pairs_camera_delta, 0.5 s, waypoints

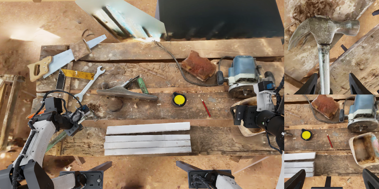R 371 55 613, -1 -21 98, 100 1 1, 94. L -324 152 872, 17 22 96, 68 68 -28, 55. Camera 924, 0 -28 -96

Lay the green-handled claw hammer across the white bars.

L: position x=-4 y=-10 z=+27 rotation rx=+4.2 ry=-1.6 rz=-0.6 grip=-1
